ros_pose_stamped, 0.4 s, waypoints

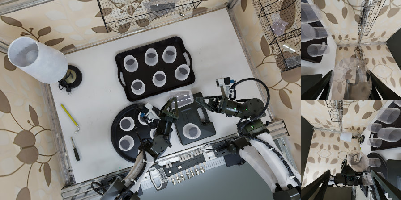R 273 -155 261, 55 83 -7, 8 -13 -99, 94. L 304 -48 232, 81 -58 4, -7 -2 100, 76. Camera 254 64 974, 11 -3 -99, -29 -96 0
right_pose: {position: {x: 0.2730, y: -0.1554, z: 0.2611}, orientation: {x: -0.713, y: 0.162, z: -0.241, w: 0.638}}
right_gripper: {position: 0.0936}
left_pose: {position: {x: 0.3045, y: -0.0480, z: 0.2317}, orientation: {x: 0.624, y: 0.299, z: 0.350, w: 0.632}}
left_gripper: {position: 0.0760}

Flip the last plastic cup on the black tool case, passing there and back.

right_pose: {position: {x: 0.2744, y: -0.1608, z: 0.2527}, orientation: {x: -0.705, y: 0.212, z: -0.224, w: 0.639}}
right_gripper: {position: 0.0944}
left_pose: {position: {x: 0.3108, y: -0.0370, z: 0.2362}, orientation: {x: 0.582, y: 0.358, z: 0.348, w: 0.642}}
left_gripper: {position: 0.0351}
